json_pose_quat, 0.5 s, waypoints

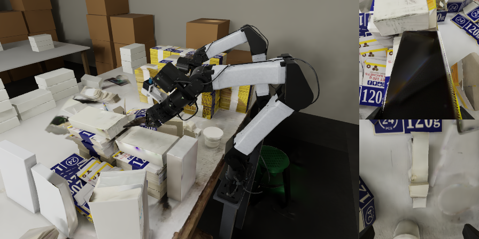R 365 -131 200, 19 -2 -98, -11 -99 0, 94. L 300 270 312, 69 -8 -72, -11 -99 0, 75. Camera -103 822 715, 42 -75 -51, -87 -49 0
{"right": {"position": [0.365, -0.131, 0.200], "rotation": [0.006, 0.994, -0.054, 0.097], "gripper": 0.094}, "left": {"position": [0.300, 0.270, 0.312], "rotation": [0.023, 0.927, -0.052, 0.372], "gripper": 0.075}}

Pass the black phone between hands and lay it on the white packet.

{"right": {"position": [0.354, -0.131, 0.115], "rotation": [0.006, 0.994, -0.055, 0.095], "gripper": 0.084}, "left": {"position": [0.298, 0.270, 0.278], "rotation": [0.025, 0.928, -0.051, 0.368], "gripper": 0.072}}
